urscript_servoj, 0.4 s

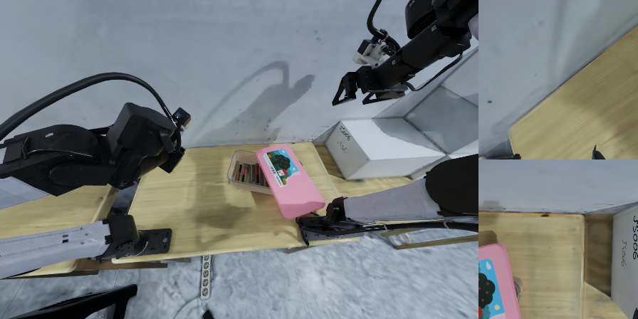R joints -13 78 98 -86 -7 -12, 273 -349 297, 43 3 -90, 3 -100 -2, 92. L joints -58 53 49 -47 -39 -1, 217 166 215, 80 -8 -59, -43 -76 -48, 42. Camera -82 0 531, 59 -5 -81, -7 -100 0
servoj([-0.2202, 1.3665, 1.7112, -1.4932, -0.1180, -0.2128]) # right
rq_move(0) # right
servoj([-1.0127, 0.9260, 0.8557, -0.8219, -0.6835, -0.0116]) # left
rq_move(138) # left

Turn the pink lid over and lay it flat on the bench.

servoj([-1.2994, 0.9872, 0.7196, -0.6690, -0.9647, -0.0356]) # left
rq_move(140) # left
